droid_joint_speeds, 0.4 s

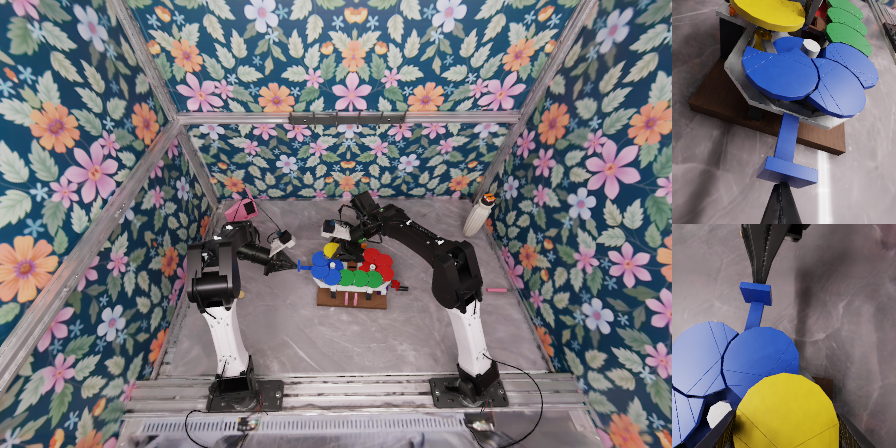R joints 32 127 112 -47 -37 -51, 394 61 130, -3 71 -70, 100 4 -1, 59. L joints 6 120 84 -69 59 89, 356 198 90, -5 -86 -51, -95 -11 28, 0. Camera -119 62 883, 64 -1 -77, -1 -100 0

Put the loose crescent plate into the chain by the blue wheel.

[0.00, 0.00, -0.12, 0.12, 0.00, -0.01, 0.45, 0.00, 0.00, 0.00, 0.00, 0.00, 0.00, 1.00]
